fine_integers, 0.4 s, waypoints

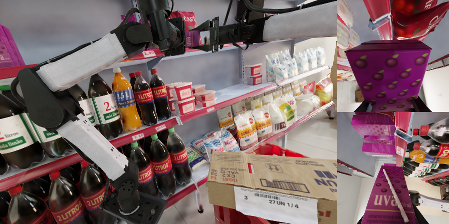R 318 126 904, -20 97 10, 0 10 -100, 45. L 301 165 908, 99 15 3, -2 -10 100, 42. Camera -210 -28 813, 83 48 -28, 45 -88 -19
31782,12550,90435,-14663,-1672,1515,4520,30116,16521,90801,11874,12544,13995,4154

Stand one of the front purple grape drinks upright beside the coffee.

31782,12550,90635,-14676,-1647,1603,7946,30116,16521,90601,11961,12610,13995,1935
